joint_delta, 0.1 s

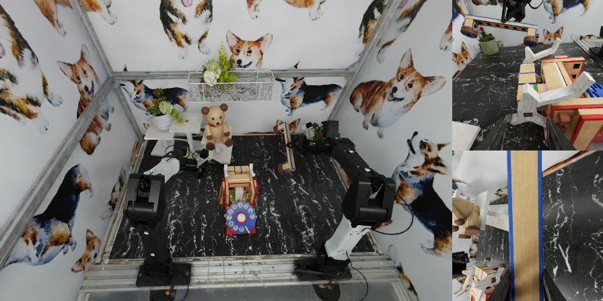R joints -8 103 86 -34 -42 18, 469 -249 211, 55 61 -58, 8 -72 -69, 31. L joints -6 109 74 -23 74 62, 383 99 176, 4 -97 -25, -100 -2 -8, 42. Camera -130 71 884, 65 -2 -76, -3 -100 0

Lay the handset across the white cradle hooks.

R525462510590440687469 L500500500500500500501
